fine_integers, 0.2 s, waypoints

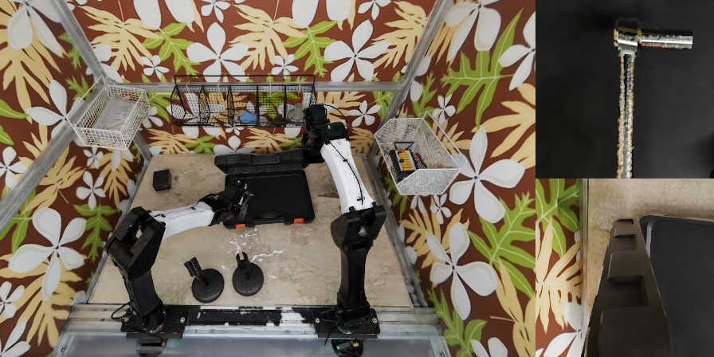R 494 -207 274, 53 2 -85, -85 -7 -53, 36. L 391 57 64, 54 -18 -82, -30 -95 1, 18. Camera -101 -70 889, 62 2 -79, 1 -100 -2
49443,-20727,27438,-19733,18354,-5451,3644,39057,5742,6377,28674,-4394,9026,1756

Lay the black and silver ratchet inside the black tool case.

49431,-20724,27414,-19734,18350,-5449,1,39030,5916,6015,28802,-4387,8910,0
